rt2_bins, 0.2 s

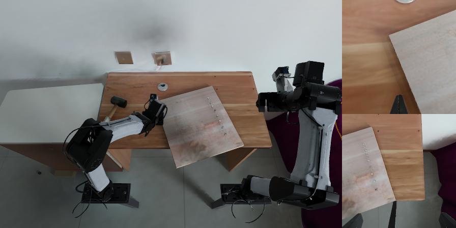R 277 -357 308, 48 -1 -88, 0 -100 1, 95. L 373 104 50, 63 -4 -78, -6 -100 -1, 0. Camera -106 3 905, 49 2 -87, 1 -100 -2

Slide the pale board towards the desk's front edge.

0 128 128 128 128 128 128 0 128 128 117 128 128 128 255
